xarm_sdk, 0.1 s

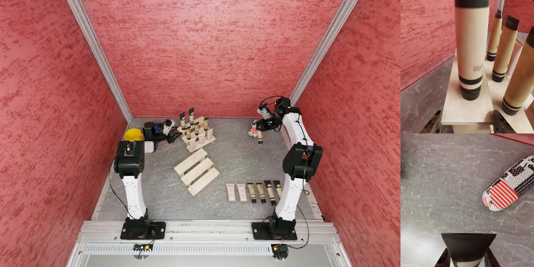R 511 -310 174, 40 30 -87, 39 -91 -13, 34. L 525 179 118, 54 -81 -20, -83 -55 0, 51. Camera -120 50 894, 63 -1 -78, 0 -100 1
right.set_servo_cartesian([510.6, -310.4, 173.9, -171.2, -28.5, 18.9])
right.set_gripper_position(309)
left.set_servo_cartesian([525.4, 179.4, 118.2, -178.8, -78.2, -57.6])
left.set_gripper_position(461)

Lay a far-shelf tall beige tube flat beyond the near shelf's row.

right.set_servo_cartesian([478.4, -349.4, 135.6, -171.2, -15.6, 16.1])
right.set_gripper_position(223)
left.set_servo_cartesian([525.5, 179.3, 118.3, -178.9, -78.2, -57.5])
left.set_gripper_position(389)
